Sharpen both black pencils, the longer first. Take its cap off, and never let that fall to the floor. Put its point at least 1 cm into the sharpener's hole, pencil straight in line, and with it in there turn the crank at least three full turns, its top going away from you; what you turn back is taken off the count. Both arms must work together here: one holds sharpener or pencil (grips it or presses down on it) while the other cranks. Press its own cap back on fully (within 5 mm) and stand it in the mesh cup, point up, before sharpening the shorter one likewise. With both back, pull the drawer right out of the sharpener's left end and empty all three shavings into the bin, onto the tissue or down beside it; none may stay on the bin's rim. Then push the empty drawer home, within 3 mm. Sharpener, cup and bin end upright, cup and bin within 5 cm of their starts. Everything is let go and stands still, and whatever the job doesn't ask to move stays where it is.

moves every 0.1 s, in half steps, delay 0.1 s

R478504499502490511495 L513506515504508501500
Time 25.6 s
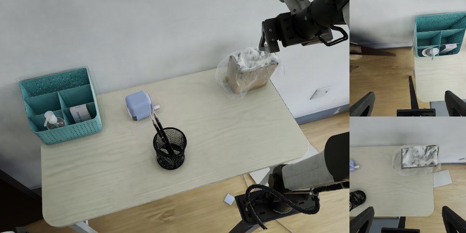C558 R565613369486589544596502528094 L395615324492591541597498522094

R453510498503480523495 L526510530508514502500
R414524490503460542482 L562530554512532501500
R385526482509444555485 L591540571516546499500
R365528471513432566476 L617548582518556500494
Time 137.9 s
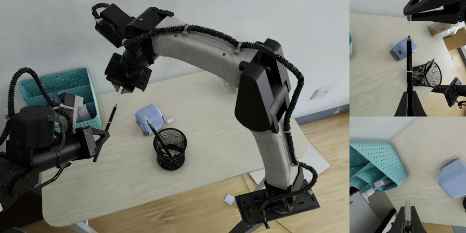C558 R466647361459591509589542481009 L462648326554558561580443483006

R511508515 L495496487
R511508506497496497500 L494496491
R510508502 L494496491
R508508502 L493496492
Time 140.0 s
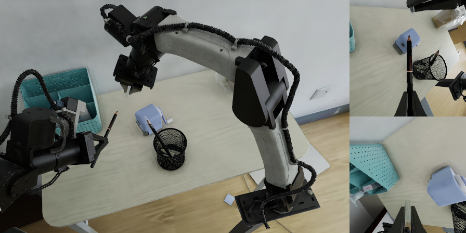C558 R473654363465594502593535489009 L461651324552565555584450480006

R646514470517432479500 L471578522500558578495
R643522471519426479500 L469576520504560578495
R641538471521424478500 L469570520505560575495
R638556476521424476500 L477556513504552560495
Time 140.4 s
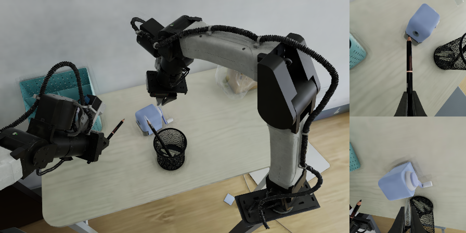C558 R496662358478597495596523518009 L458662328538582543589479459006

R632564485523424476500 L486542507501542545495
R620566495525428479500 L492526500500530529495
R610568501526432483500 L495516497498520518495
R585560504523444489500 L493512494498512512495
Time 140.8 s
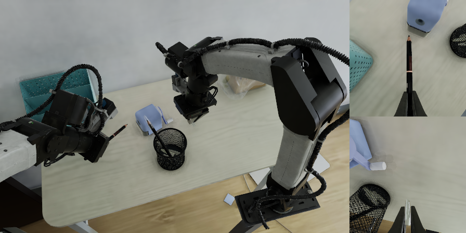C558 R520677351495599491584509553009 L456667330529588539582498443006

R564552505522454492500 L495512495496508507495
R532536513519470498500 L497512495494506507495
R514526513516480499500 L497512493495506505495
R505514515514490501500 L497510495495504505495
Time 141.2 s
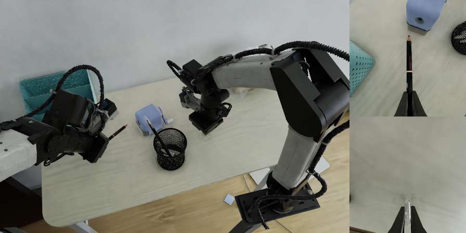C558 R528685350500600492574505567009 L456668330528588538581500441006

R509512508510494500500 L497508495
R512510502509498498500 L498504498
R512508501507498497500
R512504502507500497500
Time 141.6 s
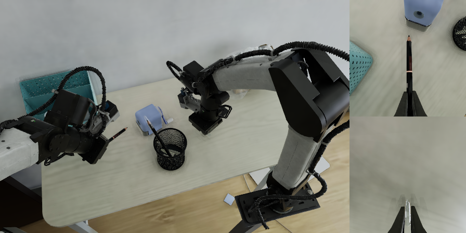C558 R527687351499600495572504569009 L455669330527589536580500440006

R512502502507500497500
R512502501507500497500
R512502501505500495500
R510500502505500497500
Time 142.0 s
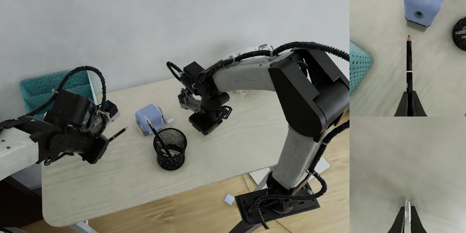C558 R528688350500600495572503569009 L455669330527589536580500440006

R505494505
R502494502
R500494502
R497494503
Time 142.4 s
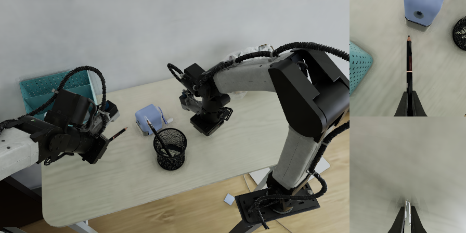C558 R529688351501600497572501569009 L455669330527589536580500440006

R498496502
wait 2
R500498500 L504500501
L508498502500502498495
R500498500500500500507 L513496505
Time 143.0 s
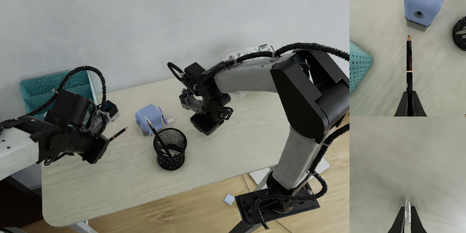C558 R529687351500600498572501569009 L455669330527590536580500440006

R502498500500500500507 L519494506500504498495
R502496498498500500515 L521494507
R503494497498500498510 L517496506500504498495
R503484495496500499505 L510498502
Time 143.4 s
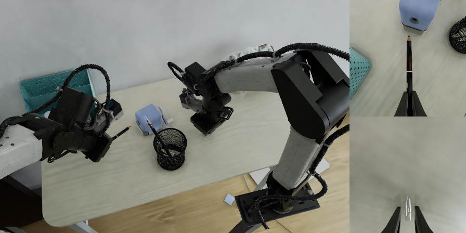C558 R529687351500600498572501569022 L458668331527589536578501438006

R501474494 L504500501
R484458499498488510511 L504498499
R466446505500478518511 L504498499
R437442515504456538524
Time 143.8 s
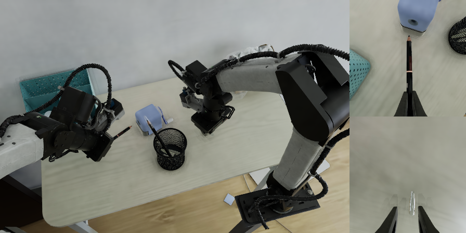C558 R529684351499600499570501571032 L458668331528589535578501438006

R414446521506438550519
R402454520506422559521
R391458524509412565512
R384456526511408572515
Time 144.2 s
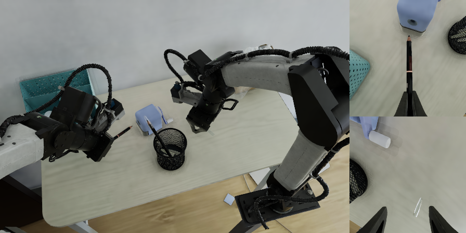C558 R521678353480598498548511587061 L458668331528589535578501438006

R382458526513404574509
R385466523511404572512
R388470519509402572508
R394470518510406570507
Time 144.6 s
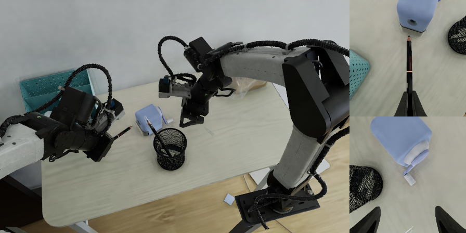C558 R507673358454588489503514599078 L458668331528589535578501437006

R400470518510410568500
R422478512509426553500
R442488504506442540500
R467496491499464526500
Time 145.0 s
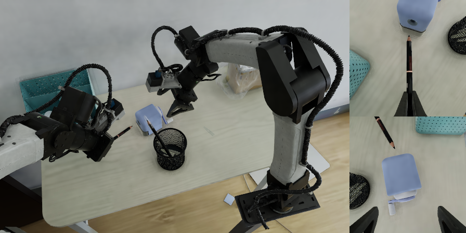C558 R494669365439576476462498592082 L458668331528589535578500438006

R481500486492478517500
R487502483488488510500
R489504485484492507500
R488504487484494507500
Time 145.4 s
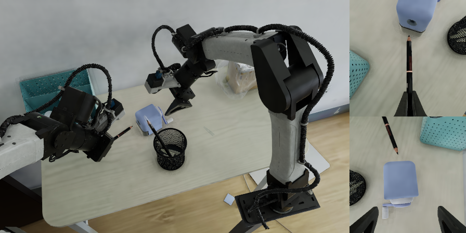C558 R492668365437573473452491587082 L459668331528589535578500438006

R488506487483496504500
R492506488485498503500
R496502489489500502500
R497496493495500503500
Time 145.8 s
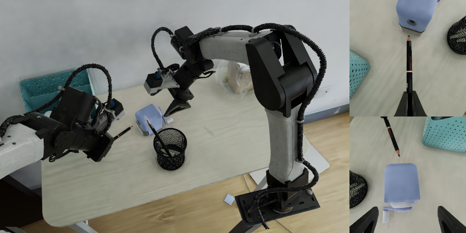C558 R491669363437570467450496587082 L459668331528589535578500438006

R497496497
hold
hold
hold
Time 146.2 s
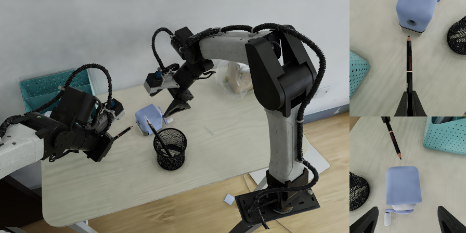C558 R490669363436569467450496587082 L459668331528589535578500438006

R491510494498498498500 L502500502
R484516486497494497500 L503500505
R472530476495490495496 L507500508
R464540468493486494500 L510502512500502500495
R466538466493486494494 L509502514
R472530476495490495500 L508506512
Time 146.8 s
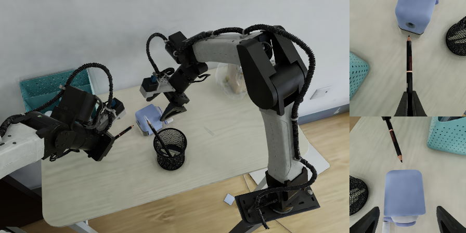C558 R486674359440569461446500584078 L460668332529589535578500437006

R486516489498494498500 L506506509
R493508494 L505506507
R495504495500498498472 L503504507
R497504495500498498472 L503504507
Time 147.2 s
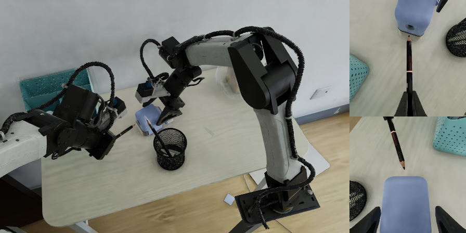C558 R485676359441569459444501583069 L460668332529589535578500437006

R497504495500498498486 L503504507
R497504495500498498492 L503504505
R497504495500498498492 L501502504
R497504497500498498492
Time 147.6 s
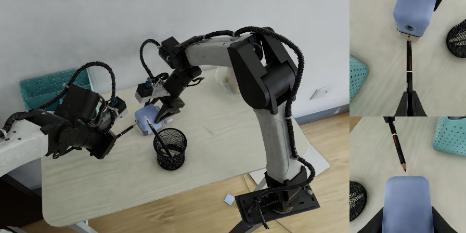C558 R485676358441569459444501583057 L460668332528589535578500437006

R498504498
R502504500
R504504501
R504504501
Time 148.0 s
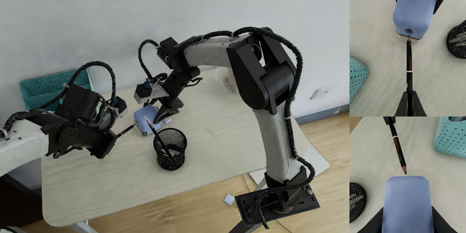C558 R484676358441569459443501582057 L460668333529589535578500437006

R504504501
R502504500
R502504500
R502504500
R502504500
R502504500
R502504500
R502504500
R502504500
R502504500 L502498500
R502504500 L502498502
R502504500 L505496505
R502504500 L507496506
L509498506
R502504500 L509502506498502502495
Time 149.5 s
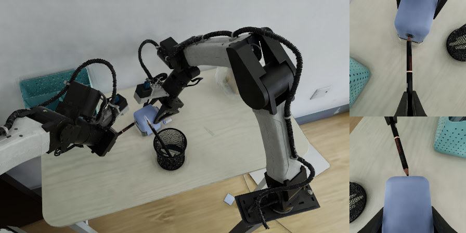C558 R484676358441569459443501582057 L461668334529589535578500437006

L507504506
L505504507
L501504504498500502495
L499506504
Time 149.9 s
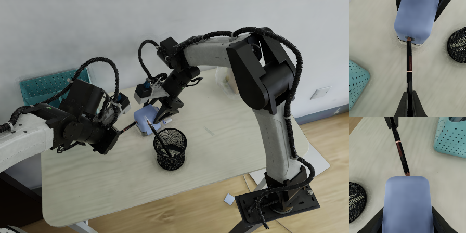C558 R484676358441569459443501582057 L462668335529589534577500437006

L500504502
L498504500
hold
hold
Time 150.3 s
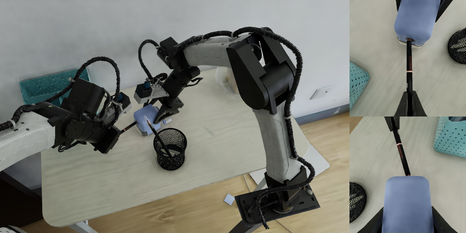C558 R484676358441569459443501582057 L462669336528590534577499437006

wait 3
L498502500
L496502499
L496502499
L498502500
L500502502
L503502505
L509502508
L512500511
L512498511500502500495
L510498512
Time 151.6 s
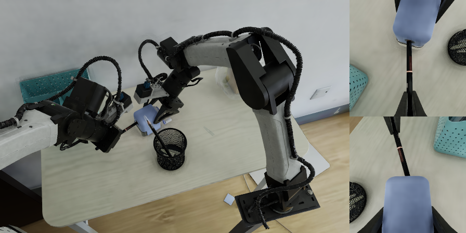C558 R484676358441569459443501582057 L463669337529590533577498436006

L508498510
L505498507
L503498507
L503498507
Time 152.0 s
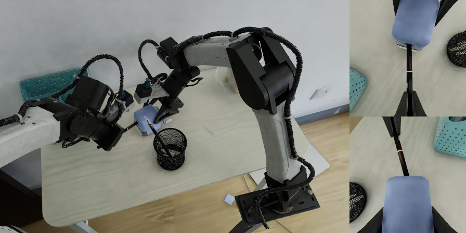C558 R484676358441569459443501582057 L464669338529590532577498436006

L503498505
L503498505
L501498504
L501498504
L501498504
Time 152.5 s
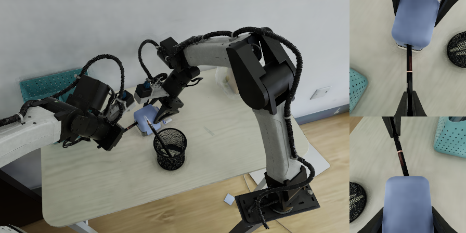C558 R484676358441569459443501582057 L464669338529590532577498436006

L501498504
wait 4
L506496509508506491495
L511494517516512483495
L508498520526522475495
L508502522536532467495
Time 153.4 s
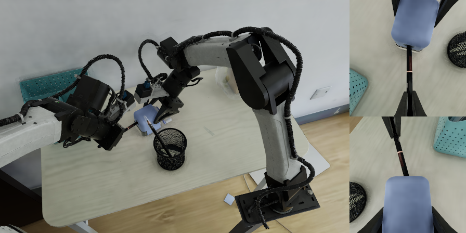C558 R484676358441569459444501583057 L464670338530590533576499435006

R499500496 L508506520538536465495
R497500493 L510504521538536467495
R497500493 L514506521535532471495
R497500493 L518510522532530474495
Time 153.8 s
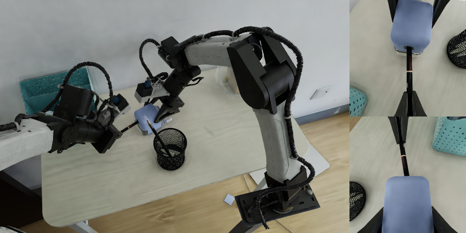C558 R484676359441569459444501583057 L464673341546580538567497426006

R497500493 L513512515523526478495
R499500494 L505516505515520485495
R499500494 L501512496510514490495
R499502494 L501508494508510493495
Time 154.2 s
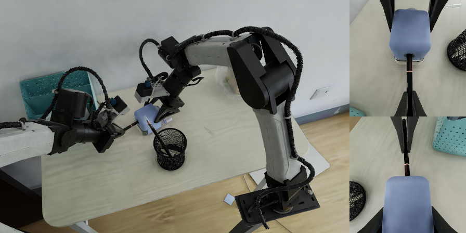C558 R484676359441569459444501583057 L465676344557572540560498420006

R499502494500500500530 L502508492507506495530
R499500494500500500530 L502506492505506495530
R497496493497500503518 L501510486503506497521
R493478503500502508500 L497518475494506499500
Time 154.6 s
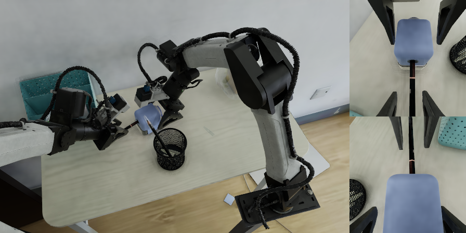C558 R485679357444572458443504582085 L465674347558568544559502419034

R492474507500502510500 L496522472492506498500
R492474507500502510500 L496516479492504498500
R501466506498502508500 L499508487494502499506
R507460506496500507500 L503498495498500500506
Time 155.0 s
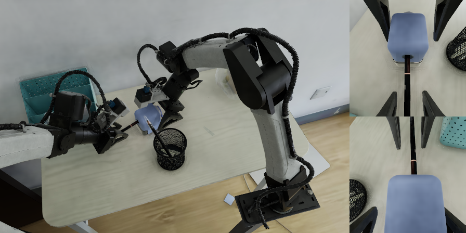C558 R485679357444572458443504582085 L465676344560568542557500418036

R514444521497502514500 L508490502500500498516
R520426541500506520500 L513482505501500496513
R520422561504518540500 L520474512503500495523
R518426569505530554500 L523464517506498491516
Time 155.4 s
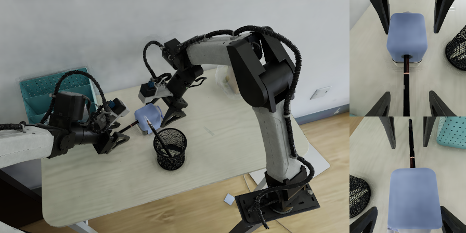C558 R488676360441568457446505584085 L465676344560568541557500418056

R522446562502538560487 L533456529508498490521
R520464558500544559487 L541448539513498486513
R508494551498538547468 L554450552516498483511
R499512545499530535475 L564458563518496481505
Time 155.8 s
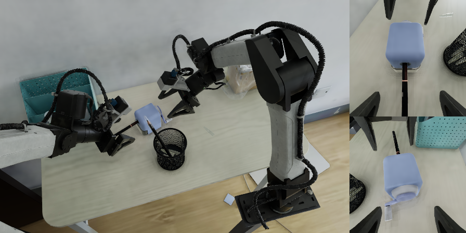C558 R495676366421552469464502593067 L468674346562566542556500417081

R487522544503518523460 L570474564514496481500
R484540537503510515470 L572480564514496481500
R490548529498506508474 L560480556512494484500
R494548517497504505488 L545480546509494486500
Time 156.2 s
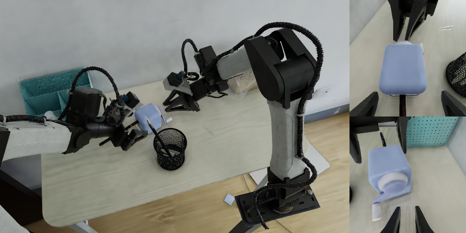C558 R495681369414545475473502596017 L477676351567560543555499416085

R497522516499504506495 L529474537508492490500
R497506516503502507500 L520472533508492491500
R497500514503502507500 L515470528506492493500
R498500512503502507500 L515472526505494495500
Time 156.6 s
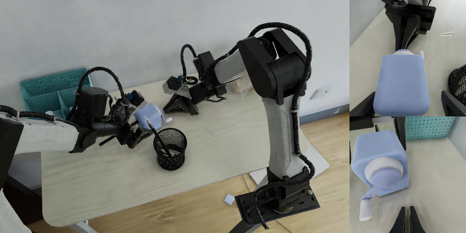C558 R495685370414545475474504597007 L480676353569557544555498417085

R498500512503502507500 L513474525505494497500
R500502510 L513476523505494497500
R501502506 L508482518504494499461
R502502502 L502494511502496500461
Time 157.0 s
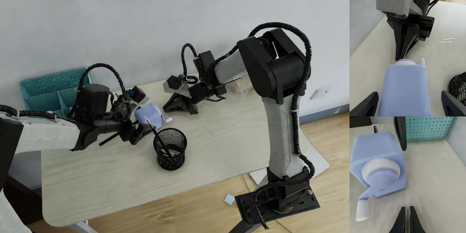C558 R495685371413543476475502597007 L482673355570555546556499417076

R500500500 L498498508500496500478
L499500504500498500490
L499500504500498500490
L498500502500500500490
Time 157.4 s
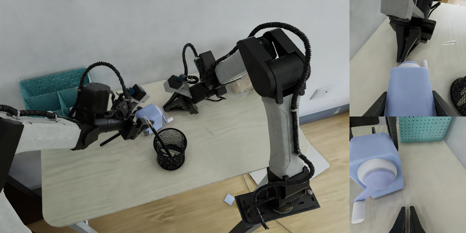C558 R495685371412542477475502597007 L482673356569555547557499418057

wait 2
L498502500
L498504500
L496506499
L495510497
L497510495
L497510493
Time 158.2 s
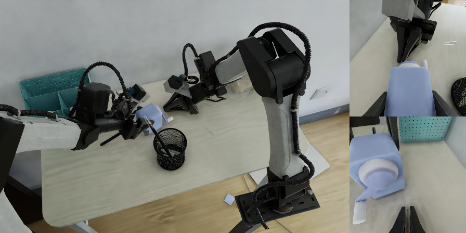C558 R495685371412542477475502597007 L482673356569555548557499418057

L497510493
L498510491
L498510491
L498510491
L498510491
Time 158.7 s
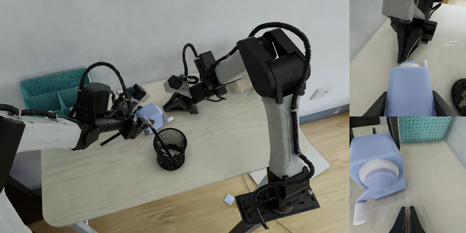C558 R495685371412542477475502597007 L483673357569554548557499418057

L498510491
L496510491
L496510491
L498508491
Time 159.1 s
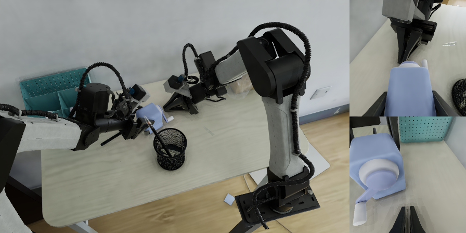C558 R495685371412542477475502597007 L483673357569554548557500418057

L498510491
L498510491
R497500503506502501500 L497508493
R492498509511504504500 L497508493
